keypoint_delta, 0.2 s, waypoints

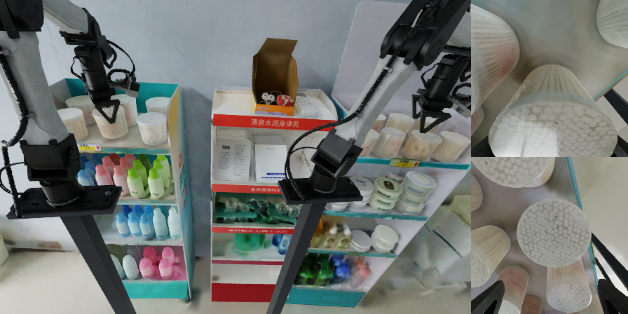R 608 285 656, 7 100 5, -35 7 -93, 93. L -391 330 678, 1 100 4, 61 3 -79, 90. Camera 408, 4 57 82, 100 -6 0

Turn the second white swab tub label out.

R509506499504501498489498494 L500502499494500499502501492
